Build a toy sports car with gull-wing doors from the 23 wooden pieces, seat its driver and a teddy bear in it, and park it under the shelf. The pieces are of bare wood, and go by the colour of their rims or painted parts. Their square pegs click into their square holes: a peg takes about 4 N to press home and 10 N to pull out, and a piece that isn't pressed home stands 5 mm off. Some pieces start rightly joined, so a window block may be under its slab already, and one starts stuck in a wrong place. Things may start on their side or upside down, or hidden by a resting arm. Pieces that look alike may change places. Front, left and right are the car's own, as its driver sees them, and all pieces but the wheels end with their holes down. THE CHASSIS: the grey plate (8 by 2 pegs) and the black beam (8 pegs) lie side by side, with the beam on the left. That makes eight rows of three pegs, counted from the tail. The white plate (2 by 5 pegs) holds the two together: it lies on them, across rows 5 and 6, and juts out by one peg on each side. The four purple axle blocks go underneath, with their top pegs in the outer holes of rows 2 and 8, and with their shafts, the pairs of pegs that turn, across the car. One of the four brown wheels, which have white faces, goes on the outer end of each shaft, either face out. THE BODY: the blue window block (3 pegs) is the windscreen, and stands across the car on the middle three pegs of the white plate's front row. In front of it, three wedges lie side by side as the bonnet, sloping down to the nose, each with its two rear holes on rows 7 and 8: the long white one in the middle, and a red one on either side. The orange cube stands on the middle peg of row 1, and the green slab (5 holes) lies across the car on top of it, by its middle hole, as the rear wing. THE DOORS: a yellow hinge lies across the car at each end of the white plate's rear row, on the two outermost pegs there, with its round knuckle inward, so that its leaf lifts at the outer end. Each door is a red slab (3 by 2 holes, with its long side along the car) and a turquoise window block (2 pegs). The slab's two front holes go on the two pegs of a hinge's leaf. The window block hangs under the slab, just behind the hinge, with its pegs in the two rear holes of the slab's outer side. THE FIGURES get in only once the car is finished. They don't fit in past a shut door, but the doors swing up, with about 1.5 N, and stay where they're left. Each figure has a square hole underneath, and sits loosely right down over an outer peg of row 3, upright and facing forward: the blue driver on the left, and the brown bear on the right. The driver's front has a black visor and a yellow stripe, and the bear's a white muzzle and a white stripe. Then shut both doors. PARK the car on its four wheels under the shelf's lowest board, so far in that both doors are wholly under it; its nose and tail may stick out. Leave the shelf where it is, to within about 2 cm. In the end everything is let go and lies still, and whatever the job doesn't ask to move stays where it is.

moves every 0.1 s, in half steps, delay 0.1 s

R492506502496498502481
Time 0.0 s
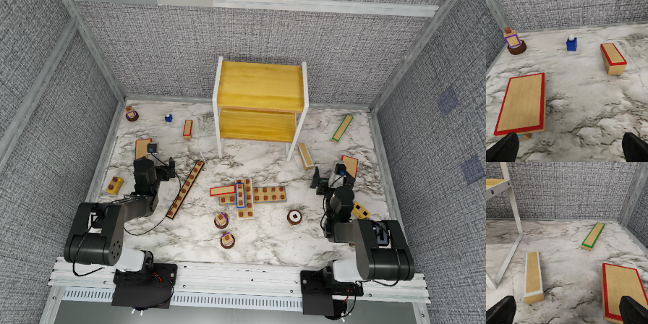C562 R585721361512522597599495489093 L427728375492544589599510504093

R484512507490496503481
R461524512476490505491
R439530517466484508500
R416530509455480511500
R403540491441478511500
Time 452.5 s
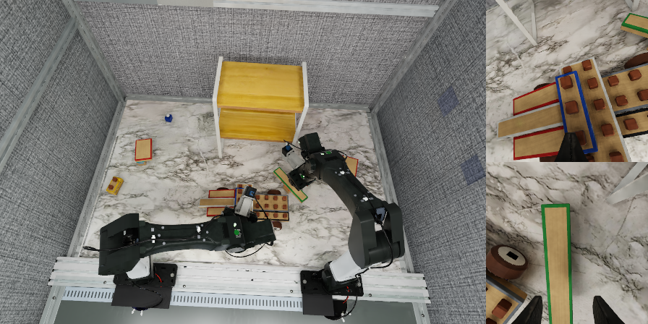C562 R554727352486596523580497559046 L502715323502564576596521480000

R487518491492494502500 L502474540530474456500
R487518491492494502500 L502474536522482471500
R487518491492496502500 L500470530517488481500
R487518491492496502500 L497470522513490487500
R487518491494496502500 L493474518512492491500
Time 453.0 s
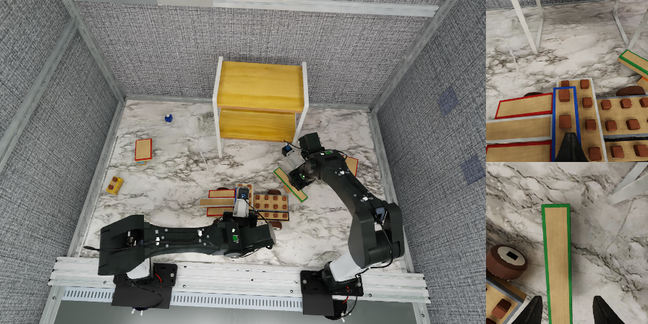C562 R554727352486596523580497560046 L504716326505555584600503492000

R487518491492496502500 L491476517510492493500
R487518491492496502500 L491476515510494495500
R487518491492496502500 L489476515510494497500
R487518491492496502500 L489478515510494497500
R487518491494496502500 L489478515510494497500
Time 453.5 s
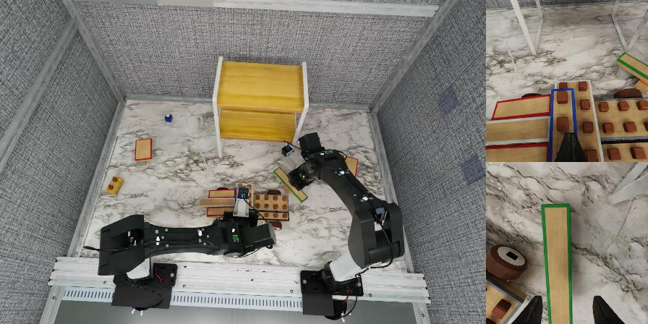C562 R554728352486596522580497560046 L505715326506554584600501492000

R489514491494496502500 L489478515510494497500
R494508492 L489476515510494497500
R496506494 L487476515508494498500
R496506496 L487476515508494498500
R496506496 L487476515508494498500
R498506496 L489476513508494498500
R498506496 L489476513508494498500
R498506496 L489476513508494498500
R498504496 L489476513508494498500
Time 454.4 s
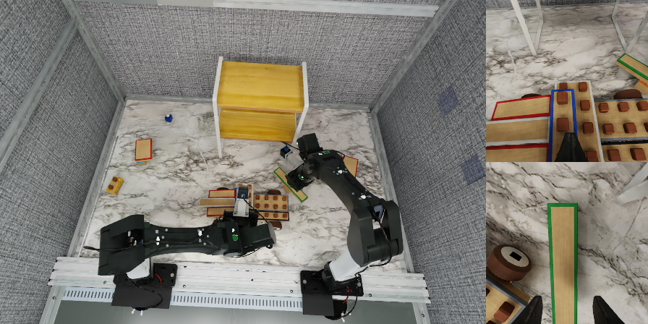C562 R553729352485597520579499561046 L505715326506554584600501493000

R498504496 L489476513508494498500
R498504496 L489478513508494498500
R498506496 L491478511508494498500
R498504496 L491478511508494498500
R498504496 L491480511506496498500
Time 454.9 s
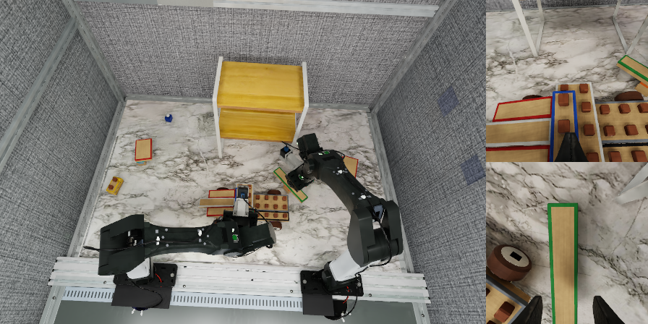C562 R553729352485597520579499561046 L505715327505553585600501493000

R498504496 L491480511506496498500
R498504496 L490480509506496498500
R498504496 L492480508506496498500
R500504496 L490482509506496498500
R500504496 L492480508506496498500
L492480508506496498500
L490482509506496498500
L492480508506496498500
R498514502 L491484511506496498540
R496526502 L491488513506496498540
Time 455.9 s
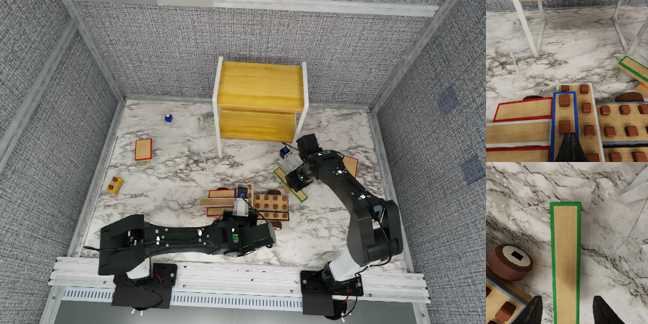C562 R552730351485597520579500561046 L504715327505553585600501494007

R494544506 L491494519506496498540
R493550510 L493500522506496498523
R491548517 L496512530506496496515
R491544521506500502500 L498524536506498496500
R493530522508500502500 L500532540
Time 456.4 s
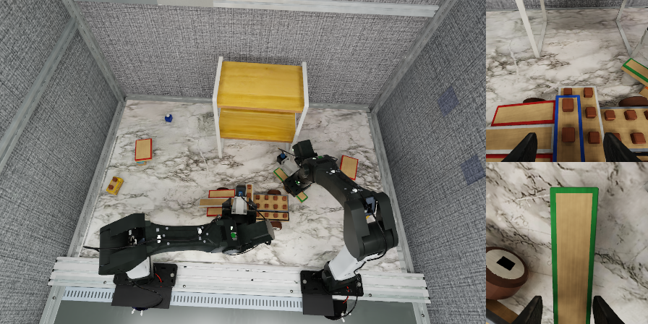C562 R552739350486598516578501562046 L503717330504552585600500495060

R495522520508502502500 L506536538
R495508518508502502500 L512528529
R497502514506502502500 L513520521
R499498512 L511508515
R500498508 L509504510
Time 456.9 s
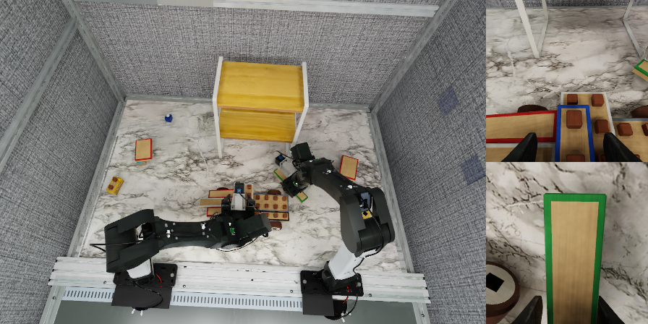C562 R551743352485597518578500563046 L503723335504550586600499496060

R500498506 L504504506
R500498506 L502504506
R500498506 L500506504
R500498504 L500506504
R500498504 L500506504
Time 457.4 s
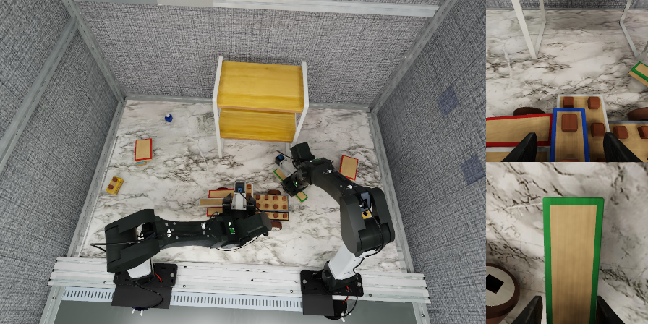C562 R551743352485597519578500563046 L504723335505550587600498496060

R500498504 L500506504
R500498504 L500506504
R500498504 L500506504
R500498504 L500506504
R500498504 L500506504
L498504504
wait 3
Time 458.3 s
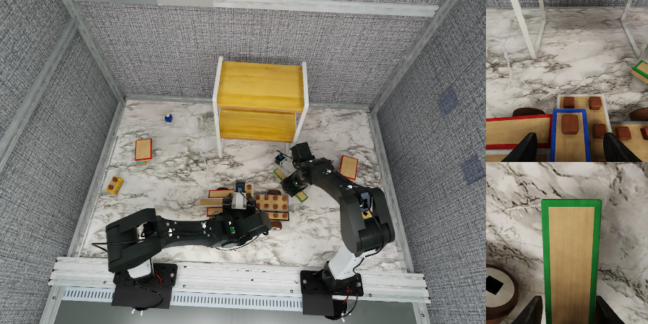C562 R551743352485597519578500562046 L503724336504550586600499496060

hold
R502500502502500500460 L500500500500498500460
R502500502502500500460 L500498500500498500460
R502500502500500500471 L500498500500498500460
R502500500500500500470 L500498500500500500469
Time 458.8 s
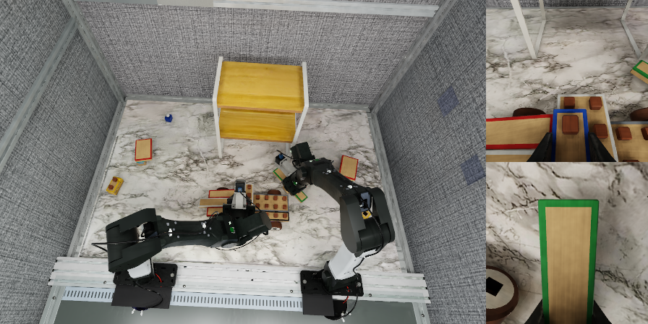C562 R551743353485597520579500562031 L503724336504550586600499496031

R502500500500500500470 L500498500500500500469
L500498500500500500469
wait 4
R500494500 L506498500498506502490
R500488500 L510500499498514502490
R500474498 L514498501498524502490
R500458498 L512498501498530502490
R500440496 L514498503498536502490
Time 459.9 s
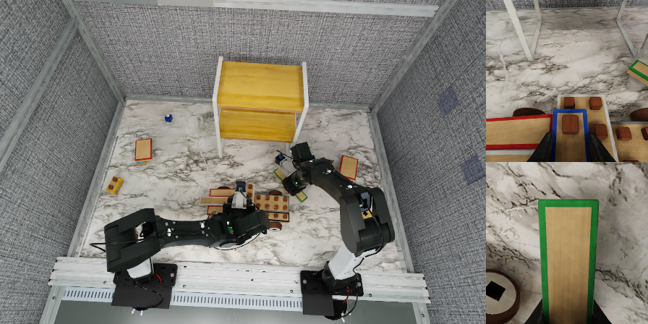C562 R551743352485597518579500562031 L504724337508550586600499491031

R500424498 L520498503498540500490
R498416494 L526496505498548500490
R499418486 L532494504500554500490
R499428474 L536492504500558500490
R498436468 L542492502502562500490
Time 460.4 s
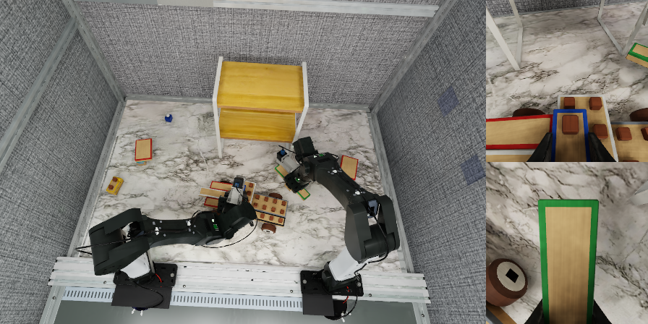C562 R551733351485597519579500562031 L503724340524550583596499473031

R496446464 L546490501502566500490
R494454464 L546490499502570500490
R494462466 L546490497502574500490
R498474466 L548488495504576500490
R500484468 L548488491504576498490
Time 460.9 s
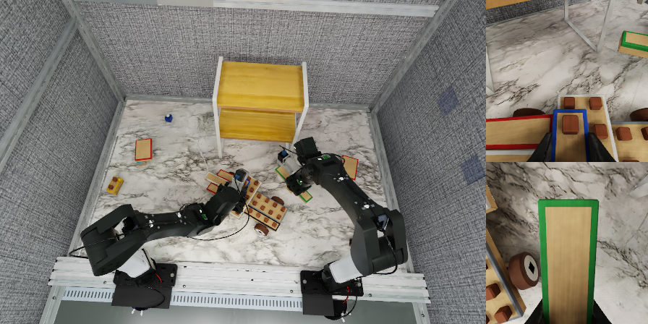C562 R550726346484597520578500562031 L506724346548550572584499445031

R502490472 L550488491504578498490
R501490482 L552488491506578498490
R501490488 L556488491504578498490
R502490492 L553486489504578498490
R502490492 L551488487504578498490
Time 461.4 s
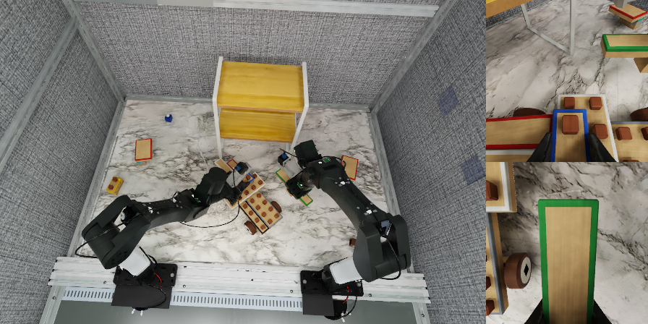C562 R550726343484597518578501562031 L510724351570550551560500420031

R502488494 L545488487504574496490
R502488494 L541488488504572496490
R502488494 L537488486504568496490
R502488494 L533488486504566496490
R502488494 L529488486504562496490
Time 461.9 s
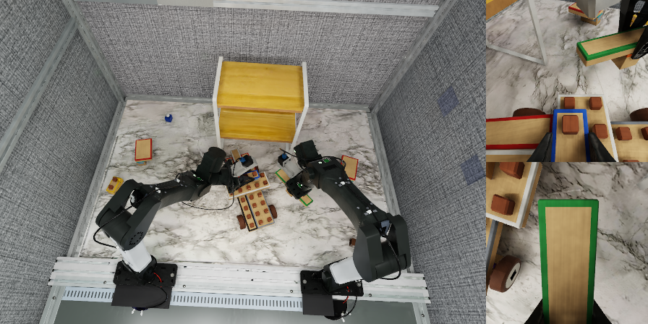C562 R550726342484597518578501562031 L515724355583550525529499404031

R502488494 L525488489502558496490
R502488494 L521488487502550496490
R502490494 L517488487502546496490
R502494496 L515488485502538496490
R502500496 L513488485502534494490
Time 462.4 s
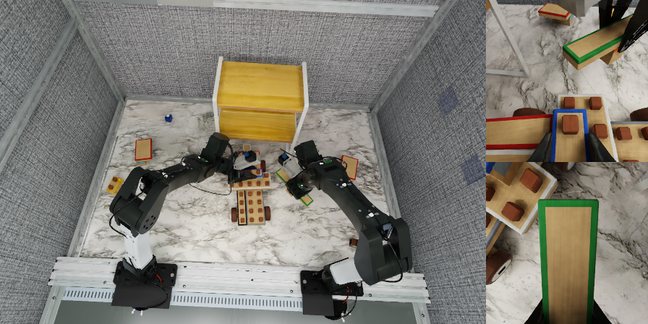C562 R550724342484597520578500562031 L518724357586550502503500400031

R502502498 L509488483502524494490
L507488484502518494490
L505494490500512496490
L504498496498506500490
L504498498
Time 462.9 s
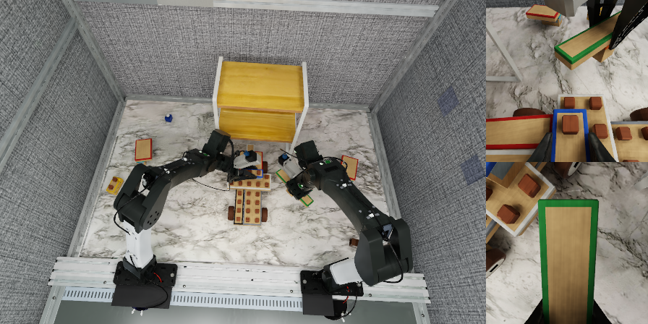C562 R550724342484597520579500562031 L518724357586550495495500400031

L504498498
L504498498
L504498498
L504498498
L504500496
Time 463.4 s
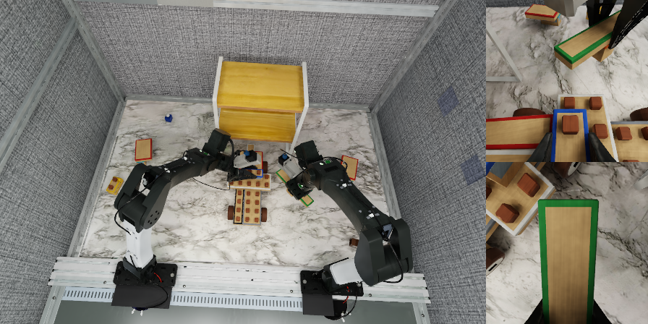C562 R550724342485597520579500562031 L518723357586550495494500400031

L504498496
L504498496
L504498496
L504498496
L504498496
L504498496
L504498498
L502498498
R496492492500494498490
R491486486500488496490
R480462467501468488490
R473438453503452484490
R445422443507432478490
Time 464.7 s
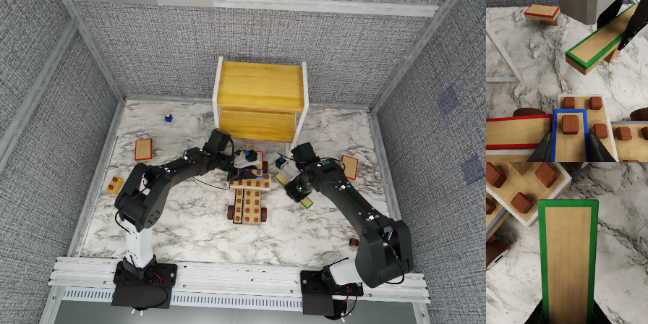C562 R548723338487598517573499568031 L518724357586551494493500400031

R422416438507420474490
R399444442504422472490
R389470448504430472490
R385502456503442474490
R386518458505452476490
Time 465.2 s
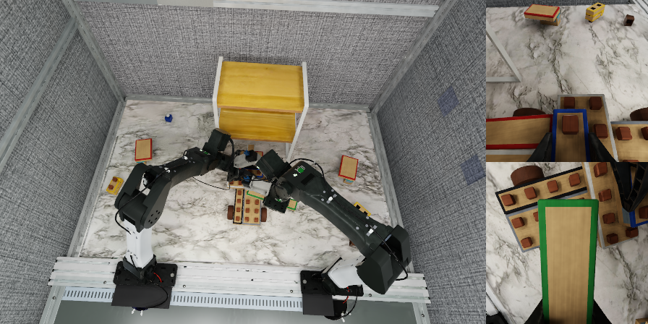C562 R526710325490598516530487594031 L518724357586551494493500400031

R396526462507462482490
R406530463509468487490
R441542479508484492490
R466550496508494498490
R482544509506502500490
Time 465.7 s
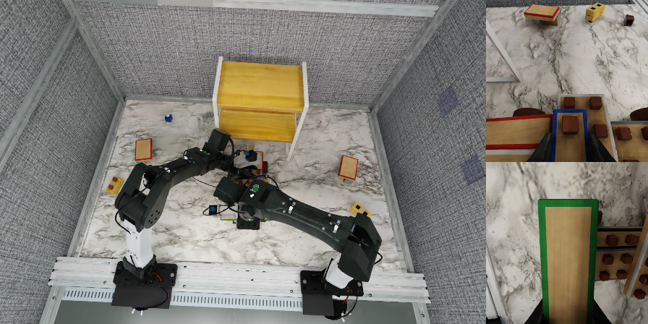C562 R508717314496599516502484599031 L518724357586550494493500400031

R493538510
R491522513
R491516511
R494514508
R496512506
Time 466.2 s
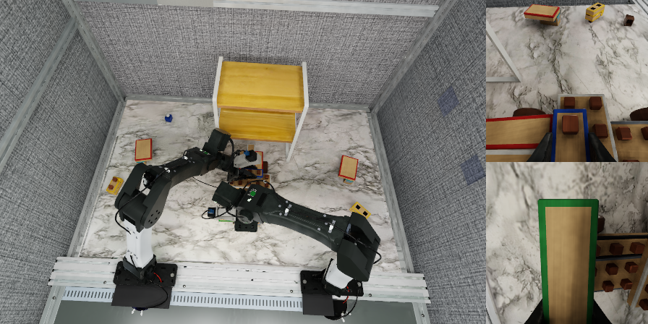C562 R507721315495598518503482598031 L518724357586550494493500400031

R498514506
R498512504
R498510504
R500510504
R500510504
R500508504
R500510504
R500508502
R500508502
R500508502
R500508502
R500508502
R500508502
